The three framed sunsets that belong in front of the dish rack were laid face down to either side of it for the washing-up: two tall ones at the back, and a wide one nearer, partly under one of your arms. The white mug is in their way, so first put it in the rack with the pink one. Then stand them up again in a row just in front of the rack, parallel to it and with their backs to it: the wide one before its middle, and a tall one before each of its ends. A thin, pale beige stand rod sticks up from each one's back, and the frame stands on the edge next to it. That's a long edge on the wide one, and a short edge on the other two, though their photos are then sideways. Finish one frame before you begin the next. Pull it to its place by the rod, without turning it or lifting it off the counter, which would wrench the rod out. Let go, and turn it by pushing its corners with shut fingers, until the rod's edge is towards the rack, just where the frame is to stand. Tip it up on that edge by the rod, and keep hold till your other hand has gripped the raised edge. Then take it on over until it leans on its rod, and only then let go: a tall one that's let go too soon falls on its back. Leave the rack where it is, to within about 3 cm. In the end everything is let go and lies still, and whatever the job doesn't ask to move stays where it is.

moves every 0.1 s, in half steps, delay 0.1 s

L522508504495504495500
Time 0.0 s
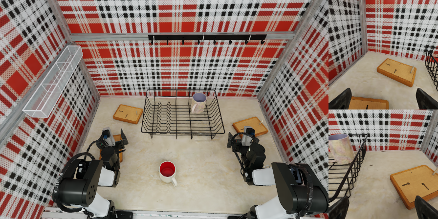C550 R592687373505520598600502494094 L426682374478506597597493522095

L546516510491510490500
L573512508486514481500
L585500507487512475500
L566488504491506476500
L554480493492498471500
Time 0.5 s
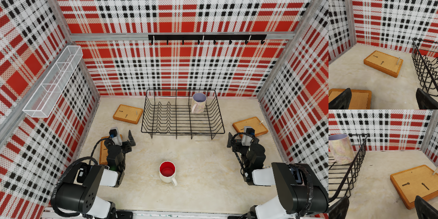C550 R592687373505520598600502494094 L439684375489515598598486513095

L545478481490492465500
L551464469491492463500
L550458463491490463500
L550476457484494471500
L555498453477496479500
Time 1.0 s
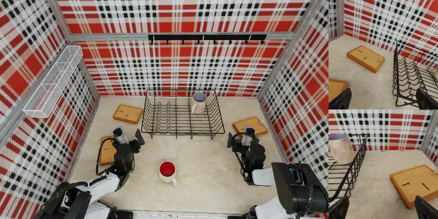C550 R592687373505520598600502494094 L452677369495519598593466511095

L537510462478496490500
L537518462477500498500
L540516459476504503500
L548508457478508504500
L555504451479512508500
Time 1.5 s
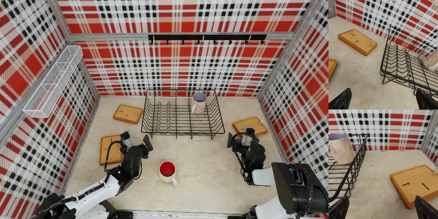C550 R592687373505520598600502494094 L464680361502533594592462511095

L550510448479512512500
L551514444479512514500
L545514439480512516500
L542512436480514518500
L536512438480514518500
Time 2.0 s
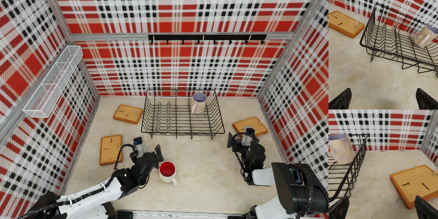C550 R592687373505520598600502494094 L478683349514546588595468502095

L531512433483514520500
L528514430483514521500
L524514433484514523500
L518514430487514527500
L513512430487514529500
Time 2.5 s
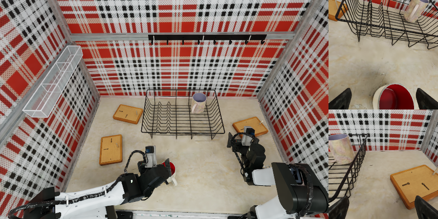C550 R592687373505520598600502494094 L489686334523558578596476489095

L508512433489514528500
L501510444493512527500
L491508455497510526500
L489506462498508523500
L489502470500506521500
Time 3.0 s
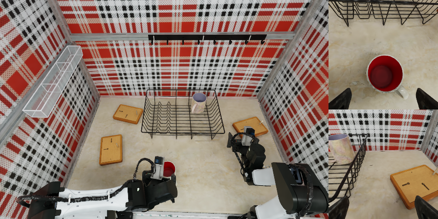C550 R592687373505520598600502494094 L493689321526567570596487477095

L491500477501504518500
L491498484502502516500
L491500492504502515500
L493502498504502513500
L494506502506504513500
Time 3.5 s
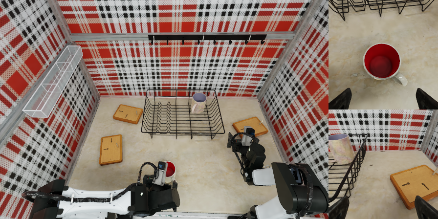C550 R592687373505520598600502494094 L494691316525570567596492472095

L497508503506504513500
L496506501505504511500
L496504501505504511500
L496500501505504509500
L494500502505504509500
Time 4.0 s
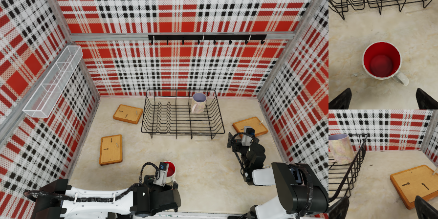C550 R592687373505520598600502494094 L494692316524571566596495471095

L494500502504502507500
L494500502504502507500
L494500502504502507500
L494500502504502507500
L494500502504502507500
L494500502504502507500
L494500502504502507500
L494500502504502507500
L494500502504500505500
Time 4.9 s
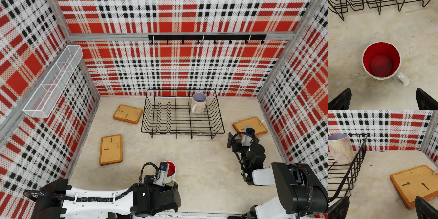C550 R592687373505520598600502494094 L494692316524571566595496470095

L495500504
L493498504
L493498504
L493498504
L493498504
L493498504
L493498504
L495498504
L494500502
L496500501
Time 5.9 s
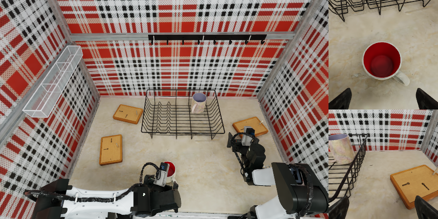C550 R592687373505520598600502494094 L494692316523571567595498470095

hold
hold
L501510510
L504522522
L512538540
L516548549
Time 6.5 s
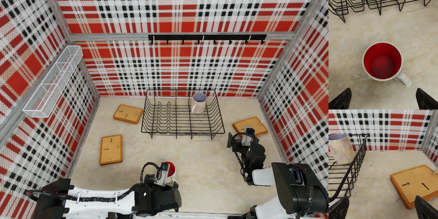C550 R592687373505520598600502494094 L494694317521570568595500470095

L521540538
L531532529498506492500
L530528525496508493500
L522534525495506495500
L512538521493506498500
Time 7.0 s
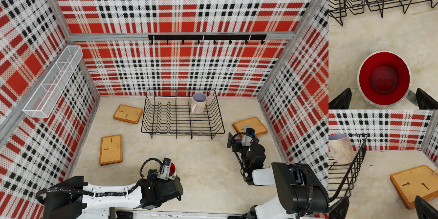C550 R592687373505520598600502494094 L497699326520569570596500471095

L508536514494506500500
L505534509494506502500
L500534508492504502500
L498534509493504504500
L496534509493504504500
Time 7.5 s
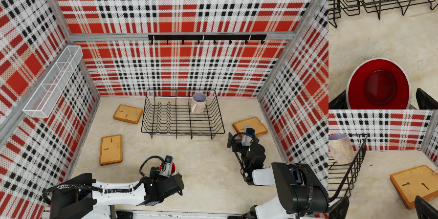C550 R592687373505520598600502494094 L499702329522568570596499471095

L497534505493504504500
L494530502493504504500
L493528498491504505500
L493526496491504505500
L490526495491504505500
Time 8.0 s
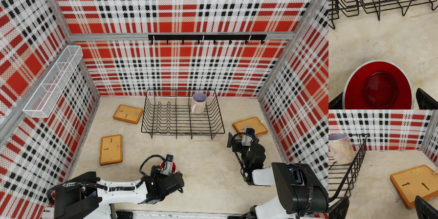C550 R592687373505520598600502494094 L500703331522567570595499470095

L490526495490502503500
L490526495490502503500
L492526494490502503500
L492526494490502503500
L490526495490502503500
L490526495490502503500
L490526495490502503500
L490526495491502505500
L492526494490502503500
L491524492491502505500
L490524493493504504500
L491524492493504504500
R500500500500500500460 L491524492491502505460
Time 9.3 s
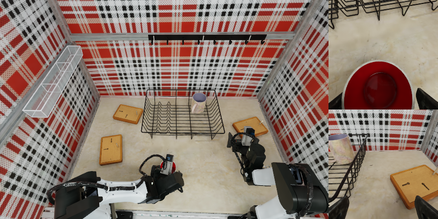C550 R592687373505520598600502494094 L500704331523567570595498470095

R500500500500500500460 L490522493491502507460
R500500500500500500461 L488526489490504507460
R500500500500500500481 L488526487490504509460
R500500500500500500490 L488526487490504509460
L488526487490504509460
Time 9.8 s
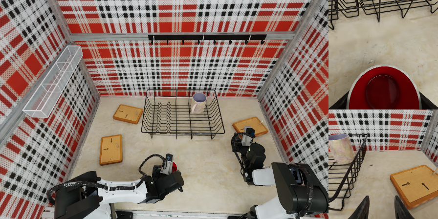C550 R592687373505520598600502494037 L500703332524566571596497471082

L486526487490504509490
L486526487490504509490
R504488491 L488526489490504509490
R509476481 L488526489490504509490
R513456465 L488510487490504509490
R514444454 L488494487490504509490
R508454456 L486464487490504509490
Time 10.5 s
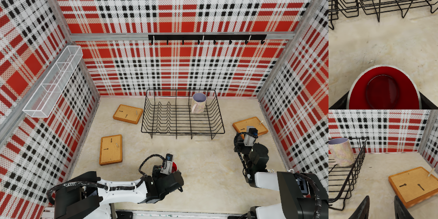C550 R593681370506517598600502493036 L500703332523567571596497471082

R504474463490498501500 L488436489491504507490
R502496472482498501500 L495412495
R517516495474504503500 L507384504502500493490
R533520520470508504500 L518364512506498486490
R544520537470512504500 L518356513510498483490
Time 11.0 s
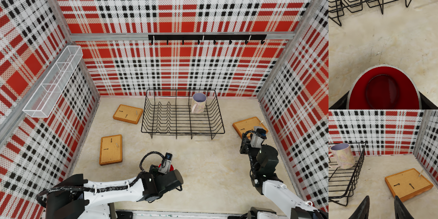C550 R596675364508521597600502491036 L496697328517575564595505468082

R533514528478510504500 L516388512510498485490
R535522529476512505500 L511390516508498485490
R543530535474514505500 L510386520509498487490
R558532550473518506500 L516366527510496485490
R543520535480514504500 L519382524511496480490
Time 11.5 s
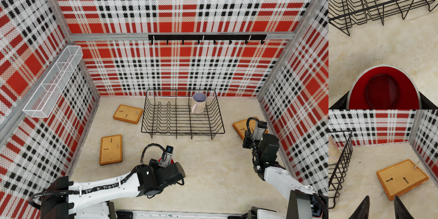C550 R604680372514538592599502484036 L496683329517575564594506468082

R545518533481514505500 L520388534510498483490
R550520538479516506500 L519396545508498485490
R562526551475520507500 L523386558508498485490
R567526552475522507500 L535390573512500482490
R567526545475522507500 L540404580512502484490
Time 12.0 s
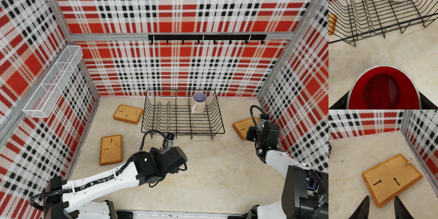C550 R614686381521551583597501475036 L498669336517575564595505470082

R570526540475522507500 L541416586511502487490
R571530538476522509500 L544426589511504487490
R573534537476522509500 L547428593513504482490
R573538535477522509500 L548430596515504481490
R549528519483516505500 L543430571517504479490
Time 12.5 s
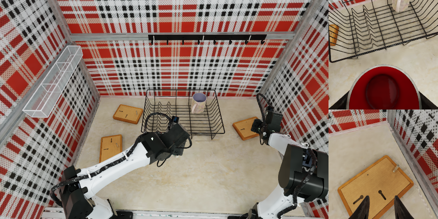C550 R628692391529563572593500463036 L502665351514577562595507470082

R533526513487512504500 L549426577518504476490
R523526514491508505500 L551424583520504476490
R528526525495508504500 L554422603520502476490
R524518518497508503500 L545424583522500475490
R517508508499506502500 L546426582522502475490
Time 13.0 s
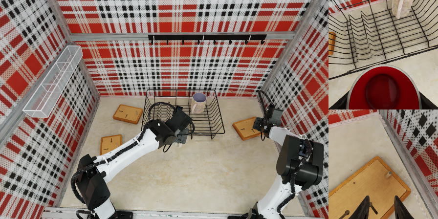C550 R634698396531569566591499458036 L507666364513579560595507470082

R509496504 L549424586522502475490
R507492504 L555420605524502474490
R507492504 L543424585523500477490
R507492504 L538432581521502479490
R507492504 L543436584523502479490
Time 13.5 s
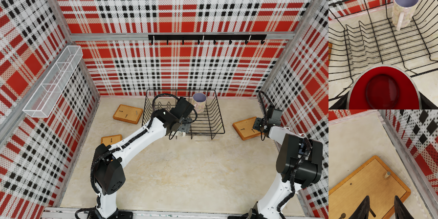C550 R635700396531569565591499458036 L512667377514579560595506470082

R507492504 L549438600523502477490
R507492504 L538436581523500479490
R505496503 L538442581521500479490
L538444581523502479490
L546446597525502478490
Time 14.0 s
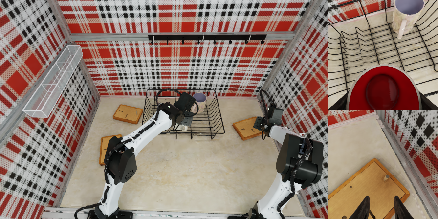C550 R635698397532568565590500457036 L516672390514579559595506469082

L542464596523500479490
L538478591523500479490
L536484583523500479490
L536486569525502478490
L538484562528502475490
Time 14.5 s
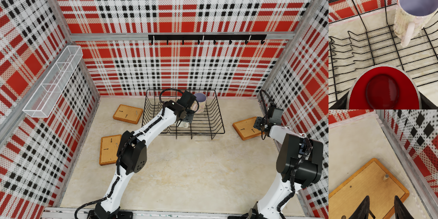C550 R636699396532569565590499456036 L519685401513581557595506469082

L536482554532502474490
L532488547530500475490
L532484545530500475490
L532454547530500475490
L535444548530500475490
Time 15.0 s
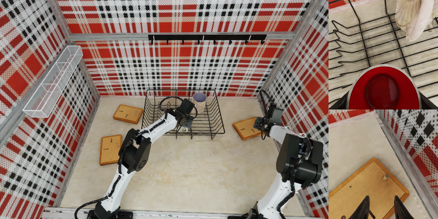C550 R636699396532569565590499456036 L520698403514580558595506469082

L528458540525500478490
L525468537524500481490
L521476531520500482490
L518478526516500485490
L514484521513500488490
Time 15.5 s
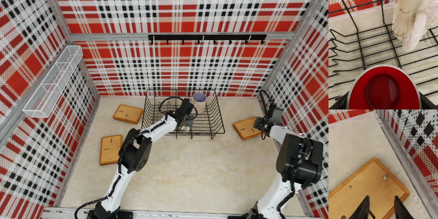C550 R636699396532569565590499456036 L522699406519575563595503469082

L511490518512500490490
L509494516510500491490
L508498514508500491490
L506504513507500494490
L505508511505500495490
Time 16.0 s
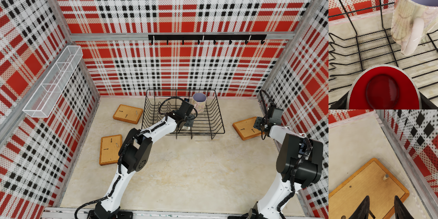C550 R636699396532569565590499456036 L523699407521572566595501469082

L505508509
L502508508
L502508508
L502508506
L502508506
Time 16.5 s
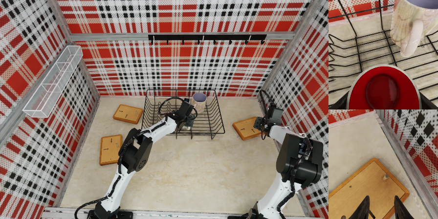C550 R636699396532569565590499456036 L524699408521571567595500469082

L502508506
L502508506
L502508506
L502508506
L502508506
L501508504
L499508504
L501504502500500500514
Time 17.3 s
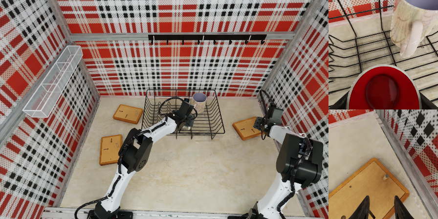C550 R636699396532569565590499456036 L524699408522571567595500469082

L499500498500500500512
L498486492500500500512
L497464488
L500424485
L497396476
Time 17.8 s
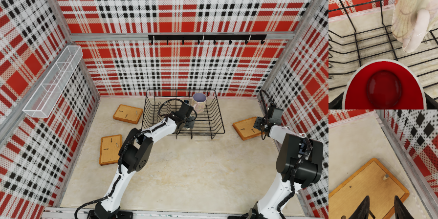C550 R636699396532569565590499456036 L523702407520573565595501469093

L498392480507500496500
L499362484510498493500
L504342484514498490500
L508354491516498489500
L510340491517498487500
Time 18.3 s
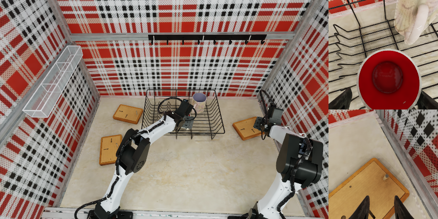C550 R636699396532569565590499456036 L520696403517577561595504469093

L509360495517498487500
L510352485514502490500
L511342474512506492500
L512352478514506490500
L513350473514508490500
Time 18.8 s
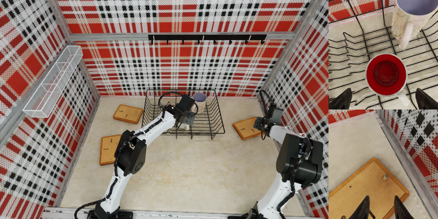C550 R636699396532569565590499456036 L520685401517577561595504468093

L520376455507522496500
L531392441502534501500
L541416426499544504500
L546432420497550505500
L548440420497552505500
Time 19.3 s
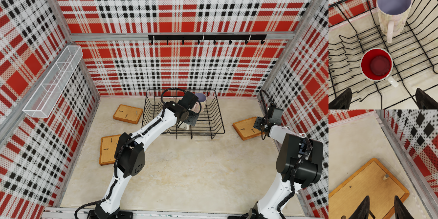C550 R636699396532569565590499456036 L524679393521582554588507454093

L546444422499552502500
L544444423498554501500
L546446420498554501500
L542448415498554499500
L541450411498554499500
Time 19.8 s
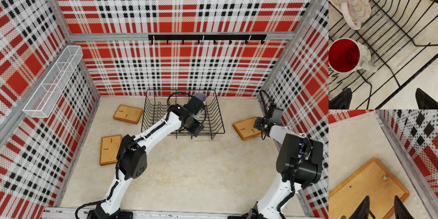C550 R636699396532569565590499456036 L531683380528588538569509429093

L540448407497556497500
L539448404495556497500
L537448402495556495500
L535450403495556495500
L530454410494556493500
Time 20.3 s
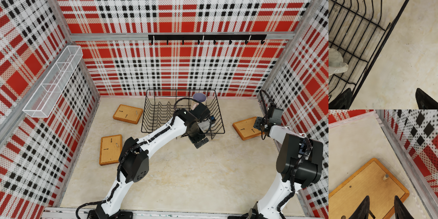C550 R636699396532569565590499456036 L537686364532593520543505410093

L526462418491556492500
R506506507 L521478434491554490500
R512514511 L519494449488554489500
R518524520 L515514466486552487500
R521526523 L512528478484550486500
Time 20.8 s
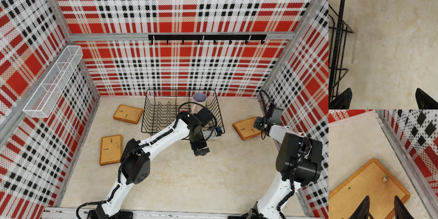C550 R636700397532570564590499456036 L541688352535594502512498401093

R520520526 L511534487484542488500
R516514527 L509522487485536485500
R512508528 L513502480489532482500
R512508526 L518486474491530482500
R510508522 L515486473491526484500
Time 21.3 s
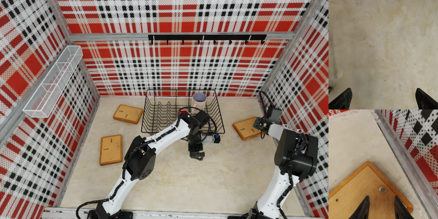C550 R640706401533571563589499455036 L541697350536592486490489401093

R509504518 L512490478492522486500
R507502517 L512490478492520488500
R507502517 L510488476492518488500
R507504519 L509486474490518488500
R506504515 L509486474491514490500
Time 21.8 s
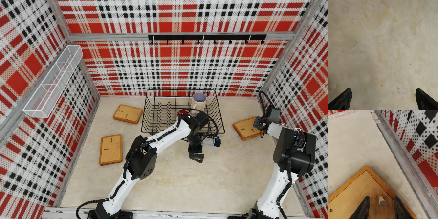C550 R641709404533570563589499454036 L542699347538590479478487403093

R503500512 L509486479491510492500
R502496508 L508484483493506491500
R502494508 L508482485494504493500
R502494508 L509480487494504493500
R502496506 L509478489496504493500
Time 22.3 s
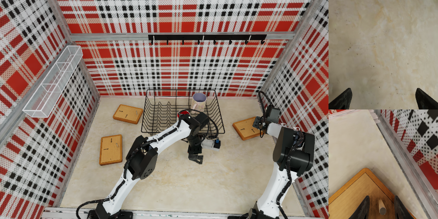C550 R641710404533570563589499454036 L542700345538589476474485405093

R502496506 L509478489496504493500
R502496506 L512476490495502491500
R502496506 L510476491495502491500
R502496506 L510476491495502491500
R502496506 L510476491495502491500
R501498504 L510478491496502493500
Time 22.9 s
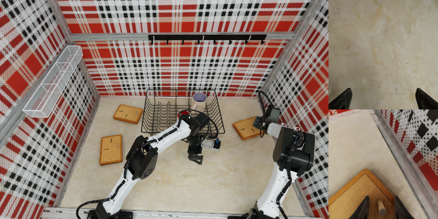C550 R642709405533570564589499455036 L542700345538589475473485405093

L510478491496502493500
L510476491496502493500
L510476491496502493500
L510476491496502493500
L510476491496502493500
L510478491496502493500
L510478493498502492500
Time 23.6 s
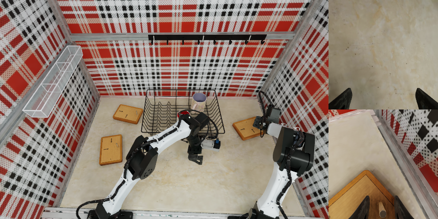C550 R642709405533569564590499456036 L542700345538589474473484405093

L510480497498502492500
L508482498500502494500
L508484498
L508484498
L508484498
L508484498
L508484498
R500500500500502500464 L508484498501500496460
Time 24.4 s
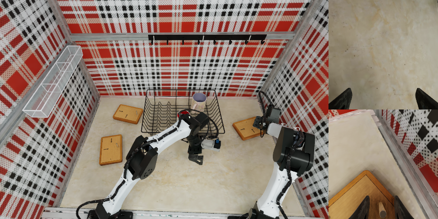C550 R642709405533569565590499456036 L542699344539588473473483405093

R498500501500502500464 L506484500501500496460
R500500500500502500486 L506486500501500496460
R497512490494502502495 L506486500501500496460
R497508490496502501495 L506486500501500496460
R498504492496502499495 L506486500501500496475
